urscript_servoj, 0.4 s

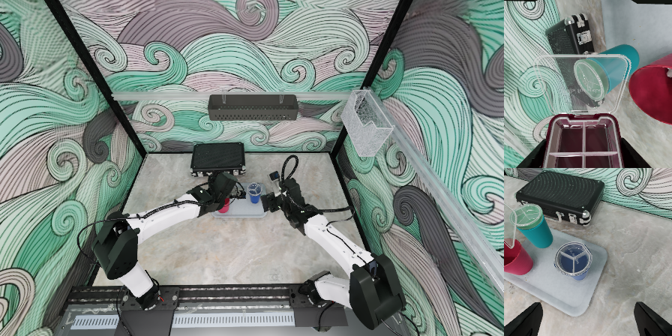R joints 24 71 45 -10 0 0, 342 -148 182, 74 33 -58, 41 -91 0, 88. L joints -44 97 73 -24 -41 71, 387 77 188, 81 12 -57, -58 22 -78, 68. Camera -122 -56 898, 64 -2 -77, -1 -100 1
servoj([0.4231, 1.2456, 0.7796, -0.1683, -0.0016, 0.0017]) # right
rq_move(12) # right
servoj([-0.7744, 1.7016, 1.2657, -0.4192, -0.7144, 1.2309]) # left
rq_move(69) # left

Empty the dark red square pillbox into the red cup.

rq_move(9) # right
servoj([-0.6572, 1.6249, 1.2248, -0.4591, -0.3634, 1.0757]) # left
rq_move(99) # left
